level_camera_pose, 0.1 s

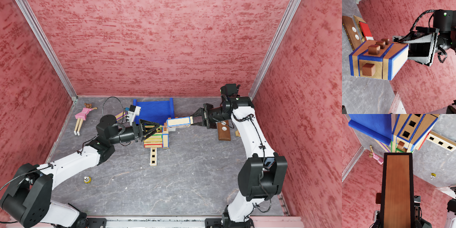R 98 637 489, -78 60 21, 11 46 -88, 31. L -64 631 442, 95 8 30, 19 -92 -36, 95. Camera 893, 0 77 64, 100 0 0
R524659372422560521511546412031 L484658360595508530519408464095

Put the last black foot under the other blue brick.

R519659370416553514507536407000 L482662364592511538523408470096
